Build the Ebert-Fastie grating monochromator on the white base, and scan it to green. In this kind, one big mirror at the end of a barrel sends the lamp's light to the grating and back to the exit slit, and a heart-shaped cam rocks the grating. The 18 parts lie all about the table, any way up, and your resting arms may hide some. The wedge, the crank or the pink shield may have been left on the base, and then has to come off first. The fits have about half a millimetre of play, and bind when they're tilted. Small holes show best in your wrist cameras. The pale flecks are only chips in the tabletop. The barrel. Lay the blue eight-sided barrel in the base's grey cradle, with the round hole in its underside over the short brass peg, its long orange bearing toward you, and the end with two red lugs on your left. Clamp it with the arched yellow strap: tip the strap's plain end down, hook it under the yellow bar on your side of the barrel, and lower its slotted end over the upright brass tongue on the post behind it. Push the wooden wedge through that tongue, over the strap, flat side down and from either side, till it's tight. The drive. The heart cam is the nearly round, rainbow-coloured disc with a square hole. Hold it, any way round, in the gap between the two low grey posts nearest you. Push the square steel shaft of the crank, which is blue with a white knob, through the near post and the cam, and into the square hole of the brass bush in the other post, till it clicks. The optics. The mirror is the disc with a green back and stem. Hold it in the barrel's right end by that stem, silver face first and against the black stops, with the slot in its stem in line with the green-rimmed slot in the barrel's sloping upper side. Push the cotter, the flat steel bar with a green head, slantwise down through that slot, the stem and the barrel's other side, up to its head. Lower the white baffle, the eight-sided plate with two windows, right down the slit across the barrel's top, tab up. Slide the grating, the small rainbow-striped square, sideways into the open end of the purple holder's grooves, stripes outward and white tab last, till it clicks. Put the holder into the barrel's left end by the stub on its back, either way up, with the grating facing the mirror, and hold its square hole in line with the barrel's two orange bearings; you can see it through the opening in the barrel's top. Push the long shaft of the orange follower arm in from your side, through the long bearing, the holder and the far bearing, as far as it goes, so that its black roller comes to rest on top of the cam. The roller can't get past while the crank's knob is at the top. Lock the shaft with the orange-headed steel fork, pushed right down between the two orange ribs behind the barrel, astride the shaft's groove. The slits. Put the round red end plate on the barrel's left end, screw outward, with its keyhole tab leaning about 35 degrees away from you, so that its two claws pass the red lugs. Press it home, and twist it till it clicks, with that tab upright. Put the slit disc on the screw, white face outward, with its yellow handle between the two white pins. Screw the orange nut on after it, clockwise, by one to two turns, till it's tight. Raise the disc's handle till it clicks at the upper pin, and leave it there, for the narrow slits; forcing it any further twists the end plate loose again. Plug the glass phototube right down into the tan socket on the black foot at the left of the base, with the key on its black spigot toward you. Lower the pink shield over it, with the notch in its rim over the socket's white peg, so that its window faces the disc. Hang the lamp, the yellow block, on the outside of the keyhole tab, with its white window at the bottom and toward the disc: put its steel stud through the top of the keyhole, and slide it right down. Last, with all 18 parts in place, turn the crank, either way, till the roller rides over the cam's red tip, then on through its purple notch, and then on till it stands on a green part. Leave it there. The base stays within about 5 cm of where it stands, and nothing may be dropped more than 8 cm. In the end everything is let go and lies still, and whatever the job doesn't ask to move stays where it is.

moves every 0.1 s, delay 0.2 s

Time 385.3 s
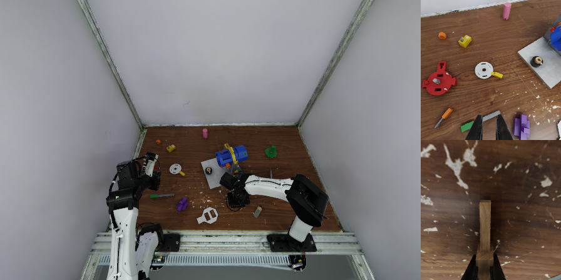C550 R531726324503600499600497507014 L440671342520567572596501473016

R504493497
R504493498
R503493498
R503494498
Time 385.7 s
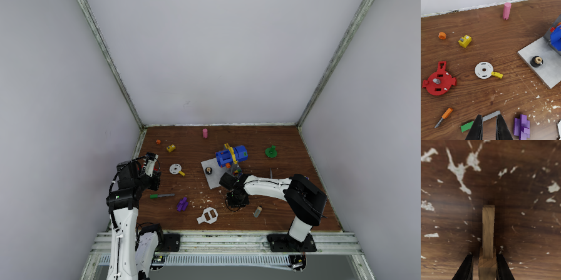C550 R530728324503600500600497507026 L440671342520567572596501473016

R503494498
R502495498
R502495499
R502495499
R502495499
R502495499
R502495499
R502495499
R502495499
R502495499
R502495499
R500495500
R499497500
R499498501
R499498501
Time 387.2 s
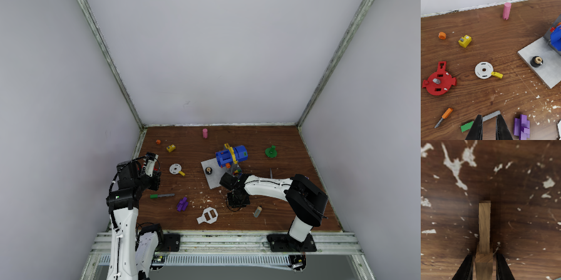C550 R531727324503600499600497507026 L440671342520567572596501473016

R499498501
R499498501
R499498501
R499498501
R499498501
R499498501
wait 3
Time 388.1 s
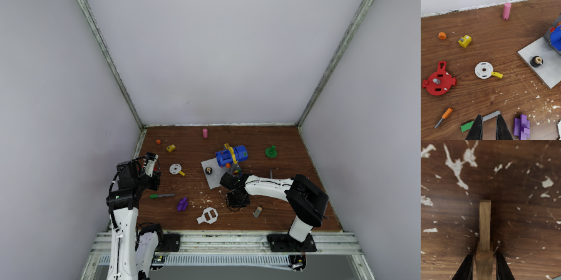C550 R531726324503600499600497507026 L440671342520567572596501473016

R499490501 L509500504494498496522
R499480500 L517500507487496493522
R498471501 L527505512480494492512
R497466502 L530508514477490492500
R500469503500500501500 L531514511478487496500
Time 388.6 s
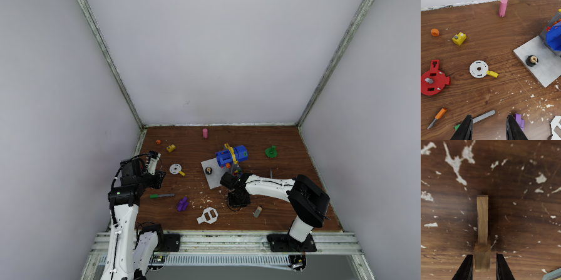C550 R531724324503600499600497507026 L444671344523570567596495472037

R504473504499500501500 L530516508479484499500
R505478504 L524513506483484501500
R506480507499500503500 L523511506487483503500
R505482509499499505500 L525513504488484505500
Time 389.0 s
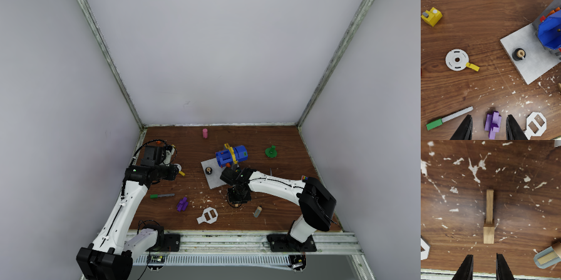C550 R530714325501600501600499507026 L458676348525583549596485477037

R505482510499499506500 L530515503488485506500
R504482511500499507500 L531515501491485507500
R504482512500498508500 L530514500494485508500
R504482512501498508500 L530513498495485509500
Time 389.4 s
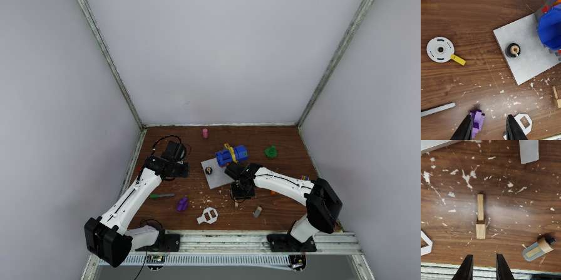C550 R533709328499600501600501505026 L470681349519590539598485487037

R505482513502497509500 L530513497498486510500
R505481513502497509500 L529513495500486510500
R506481514503497509500 L528514492501487511500
R510478516504497510500 L528512491503488510500
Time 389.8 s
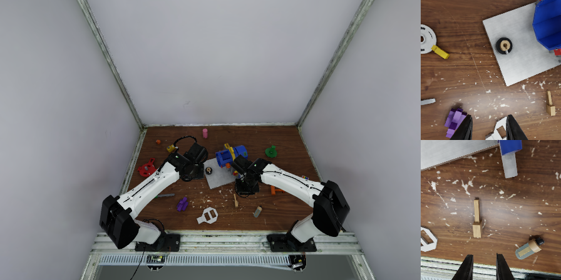C550 R537704332493600503600507504026 L484687348510593535599491495037

R514475519506497511500 L528512490505488510500
R516473520507496512500 L525512489506489510500
R519472519510496512500 L522511489507490509500
R521472517511495511500 L519510489508491509500
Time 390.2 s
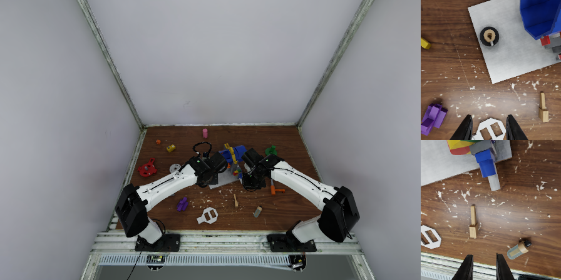C550 R543698337485599508599515503026 L497692343502593536600498500037

R523472517512494511500 L519509488509492508500
R515482511509494508500 L511504493508493507500
R516484509510494506500 L510504493508493507500
R519484508511494505500 L510504492509494506500
